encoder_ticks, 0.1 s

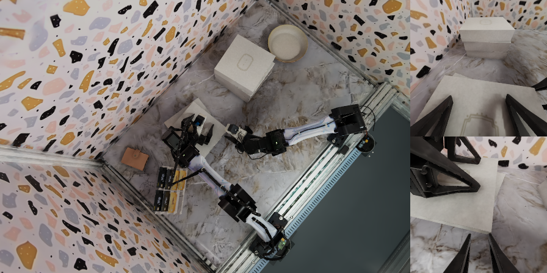R joints 52 124 79 1 32 28, 402 67 62, 81 17 -57, 19 -98 -1, 30. L joints -6 140 114 -36 60 58, 523 103 101, 14 -89 -43, -99 -16 0, 89. Camera 367 282 1164, 10 -13 -99, -79 -62 0
2644,3456,2949,2063,2408,2361,30,1983,3642,3350,1638,2732,2707,89

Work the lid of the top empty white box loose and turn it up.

2643,3445,2931,2107,2353,2355,30,1980,3644,3335,1621,2693,2700,90
